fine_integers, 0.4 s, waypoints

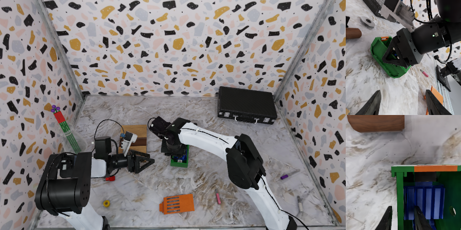R 351 49 54, 30 -5 -95, -13 -99 1, 31. L 288 155 98, 26 -95 -18, -68 -31 66, 64. Camera -136 88 848, 66 -4 -75, -2 -100 3
35081,4930,5411,30686,-2000,4713,3068,28769,15504,9771,17518,-5152,7915,6438

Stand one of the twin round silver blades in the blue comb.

35116,5236,6292,30829,-1940,4836,3128,28779,15494,9796,17500,-5166,7926,6498
